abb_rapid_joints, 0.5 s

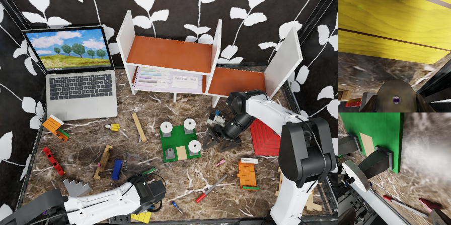R joints 11 118 82 -75 -38 -9, 281 -143 71, -38 55 -74, 8 -78 -62, 96. L joints -62 90 39 -67 -15 27, 90 226 32, 1 50 -86, -100 4 1, 47. Camera 22 40 818, 49 -2 -87, -3 -100 1
T_ROB_R: MoveAbsJ [11.1,117.6,82.2,-74.5,-38.4,-8.9], vmax, fine, tool0;
T_ROB_R: g_MoveTo 96.2;
T_ROB_L: MoveAbsJ [-62.4,89.7,38.9,-66.9,-15.1,26.6], vmax, fine, tool0;
T_ROB_L: g_MoveTo 47.2;

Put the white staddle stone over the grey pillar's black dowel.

T_ROB_L: MoveAbsJ [-61.0,80.0,45.2,-70.3,-10.6,23.6], vmax, fine, tool0;
T_ROB_L: g_MoveTo 32.5;
